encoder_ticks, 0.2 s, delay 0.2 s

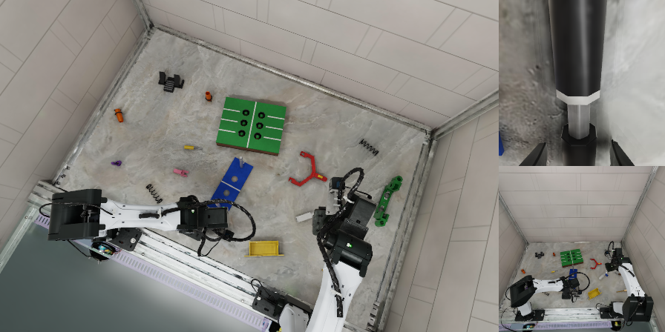R joints -2 73 64 -58 -9 -19, 293 -289 184, 39 13 -91, -33 95 -1, 29. L joints -63 102 57 -44 -1 28, 134 44 18, 2 -1 -100, -100 3 -2, 46. Camera 128 -128 1012, 24 10 -97, 40 -92 0
2025,2883,2782,1392,1944,1828,29,1337,3213,2702,1547,2041,2364,46

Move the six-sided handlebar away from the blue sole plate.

2025,2883,2782,1392,1944,1828,29,1337,3225,2703,1549,2046,2364,47
